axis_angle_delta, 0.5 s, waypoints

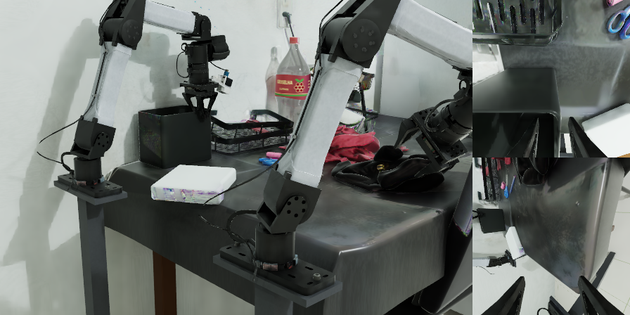R 324 -349 146, 14 71 -69, 2 -69 -72, 65. L 380 351 140, 6 1 -100, 0 -100 -1, 39. Camera -608 -892 401, 65 72 -24, 74 -67 0

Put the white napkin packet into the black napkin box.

right position: 0.0 0.0 0.0; rotation: 0.92 0.05 0.38 0.1; gripper: 6.5
left position: -4.1 -4.6 5.3; rotation: 0.72 -0.37 -0.59 9.5; gripper: 5.4
